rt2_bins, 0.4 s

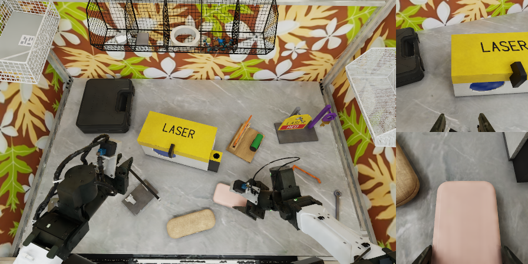R 227 -147 37, 20 66 -72, 95 -31 -2, 67. L 297 199 208, 83 -27 -49, -31 -95 0, 32. Camera 66 -2 834, 46 -1 -89, 1 -100 1

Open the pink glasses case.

0 128 128 128 128 127 128 89 128 128 128 128 128 128 167
